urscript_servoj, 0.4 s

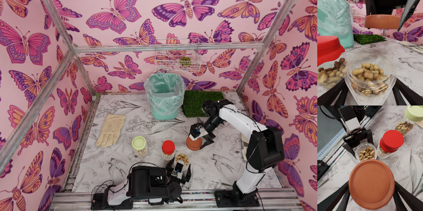R joints 17 102 82 -81 -37 -109, 243 -122 156, -33 53 -78, 84 55 1, 82. L joints -87 125 30 85 -60 -10, 167 -49 62, 89 -43 -11, -44 -90 0, 84. Camera -109 66 893, 63 0 -77, -2 -100 -2
servoj([0.2891, 1.7842, 1.4354, -1.4112, -0.6441, -1.8991]) # right
rq_move(33) # right
servoj([-1.5218, 2.1786, 0.5198, 1.4750, -1.0485, -0.1736]) # left
rq_move(29) # left

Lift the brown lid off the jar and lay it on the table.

servoj([0.1451, 1.8490, 1.3978, -1.3012, -0.6287, -1.9182]) # right
rq_move(138) # right
servoj([-1.5299, 2.1805, 0.5221, 1.4524, -1.0119, -0.1780]) # left
rq_move(141) # left
